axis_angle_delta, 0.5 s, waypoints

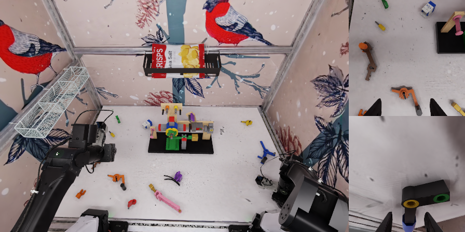R 120 -450 20, -19 -23 -95, 73 -68 2, 38. L 245 295 213, 60 0 -80, 1 -100 0, 57. Camera -120 -6 802, 70 4 -72, 3 -100 -2

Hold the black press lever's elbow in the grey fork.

right position: 0.1 -0.1 -0.2; rotation: -0.47 -0.69 0.54 0.4; gripper: 3.7
left position: 0.3 0.0 0.1; rotation: -0.31 0.63 -0.71 0.2; gripper: 5.8
